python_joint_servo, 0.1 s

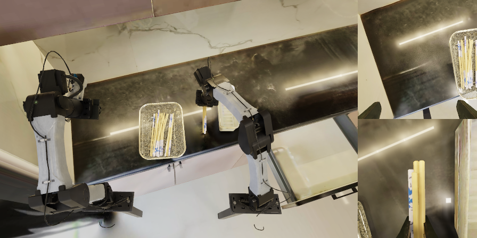R joints 27 125 109 -60 5 30, 441 -106 106, 27 3 -96, -6 -100 -4, 15. L joints 12 78 97 -84 7 12, 278 349 313, 45 -3 -89, -3 -100 1, 92. Camera -110 11 996, 46 1 -89, 1 -100 0
right.servo_j([0.468, 2.182, 1.910, -1.042, 0.096, 0.523])
right.gripper.move(0.015)
left.servo_j([0.207, 1.357, 1.699, -1.458, 0.116, 0.204])
left.gripper.move(0.092)

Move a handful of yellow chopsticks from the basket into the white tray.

right.servo_j([0.390, 2.148, 1.921, -1.057, 0.079, 0.402])
right.gripper.move(0.000)
